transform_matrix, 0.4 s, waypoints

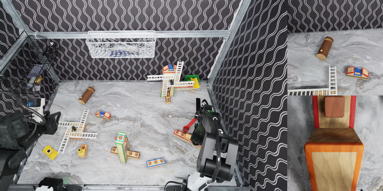R 257 -387 54, -2 0 -100, -87 50 1, 45. L 251 280 338, 90 -9 -43, -9 -100 1, 45. Camera -101 -108 914, 62 1 -79, 1 -100 -1
right matrix: -0.495 -0.869 -0.019 0.257 -0.869 0.495 -0.005 -0.387 0.014 0.014 -1.000 0.054; gripper: 0.045
left matrix: 0.427 -0.093 0.899 0.251 -0.028 -0.996 -0.090 0.280 0.904 0.014 -0.428 0.338; gripper: 0.045

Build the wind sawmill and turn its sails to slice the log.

right matrix: -0.495 -0.869 -0.007 0.258 -0.869 0.495 -0.006 -0.386 0.008 0.003 -1.000 0.076
left matrix: 0.427 -0.093 0.899 0.251 -0.028 -0.996 -0.090 0.280 0.904 0.013 -0.428 0.338; gripper: 0.046
